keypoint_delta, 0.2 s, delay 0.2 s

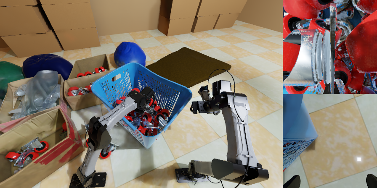R 347 535 384, -4 89 46, 100 2 5, 92. L 11 658 478, 6 90 44, -46 42 -79, 3. Camera 833, 1 73 68, 100 -1 0

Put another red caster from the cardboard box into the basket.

R500500500496500500505500501 L500522499506500494502505488
